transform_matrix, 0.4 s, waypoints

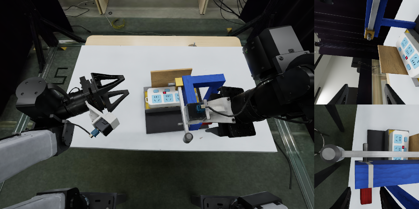R 209 -120 201, 11 41 -91, 98 12 18, 46. L 301 104 207, 45 -89 -1, -10 -4 -99, 57. Camera 58 1 574, 46 2 -89, 2 -100 -1
right matrix: -0.182 0.977 0.111 0.209 0.905 0.122 0.408 -0.120 0.385 0.175 -0.906 0.201; gripper: 0.046
left matrix: -0.886 -0.099 0.453 0.301 -0.452 -0.038 -0.891 0.104 0.106 -0.994 -0.011 0.207; gripper: 0.057

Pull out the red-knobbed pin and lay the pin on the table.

right matrix: -0.184 0.977 0.111 0.209 0.904 0.123 0.409 -0.120 0.386 0.176 -0.906 0.201; gripper: 0.000
left matrix: -0.888 -0.099 0.449 0.301 -0.448 -0.038 -0.893 0.104 0.106 -0.994 -0.010 0.208; gripper: 0.058
